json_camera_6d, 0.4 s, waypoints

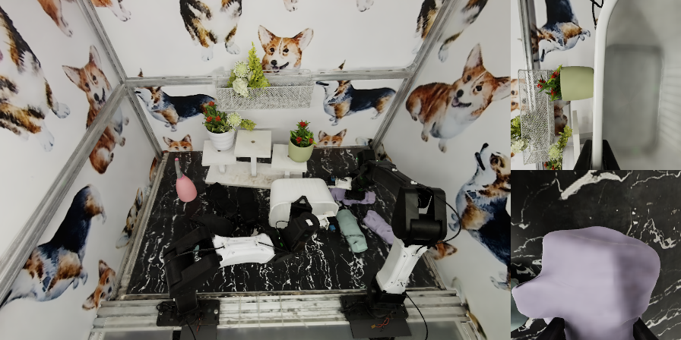R 396 98 976, -9 41 91, 21 -88 42, 48. L 166 105 784, 30 -58 76, 1 79 61, 6. Camera 885, -2 -64 -76
{"right": {"position": [0.396, 0.098, 0.976], "rotation": [-0.973, -0.230, 0.011, 0.213, -0.882, 0.420], "gripper": 0.048}, "left": {"position": [0.166, 0.105, 0.784], "rotation": [0.955, 0.175, -0.238, 0.007, 0.793, 0.610], "gripper": 0.006}}

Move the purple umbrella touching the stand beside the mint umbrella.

{"right": {"position": [0.395, 0.093, 0.977], "rotation": [-0.974, -0.228, 0.004, 0.210, -0.888, 0.410], "gripper": 0.042}, "left": {"position": [0.169, 0.105, 0.784], "rotation": [0.953, 0.178, -0.244, 0.009, 0.790, 0.613], "gripper": 0.000}}
